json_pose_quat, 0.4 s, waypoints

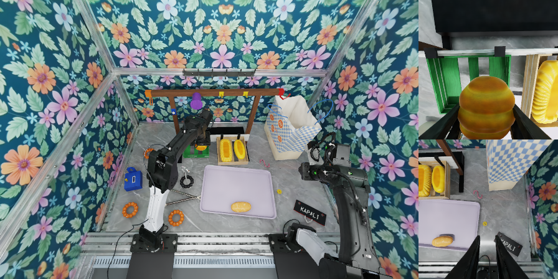R 232 -334 256, 56 1 -83, 0 -100 -1, 28. L 452 112 148, 31 -1 -95, 1 -100 2, 61. Camera -127 72 901, 63 -1 -78, 0 -100 1
{"right": {"position": [0.232, -0.334, 0.256], "rotation": [0.003, -0.956, 0.000, -0.294], "gripper": 0.028}, "left": {"position": [0.452, 0.112, 0.148], "rotation": [0.007, 0.988, 0.005, 0.157], "gripper": 0.061}}

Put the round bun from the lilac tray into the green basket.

{"right": {"position": [0.232, -0.333, 0.256]}, "left": {"position": [0.462, 0.117, 0.125], "rotation": [-0.002, 0.986, 0.018, 0.163], "gripper": 0.058}}
